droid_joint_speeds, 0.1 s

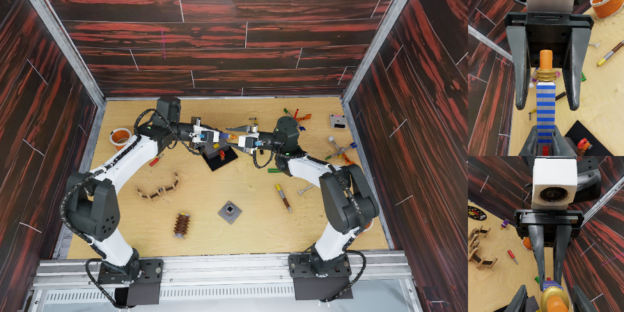R joints 21 100 55 46 -61 -39, 360 -16 250, 16 99 -1, 77 -12 63, 42. L joints -21 100 78 -15 52 73, 378 16 238, 16 -91 -38, -78 12 -61, 15. Camera -108 -8 936, 50 -3 -86, -3 -100 1

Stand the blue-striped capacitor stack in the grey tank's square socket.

[0.01, -0.01, 0.01, -0.02, 0.01, 0.00, 0.56, 0.00, 0.00, 0.00, 0.00, 0.00, 0.00, 1.00]
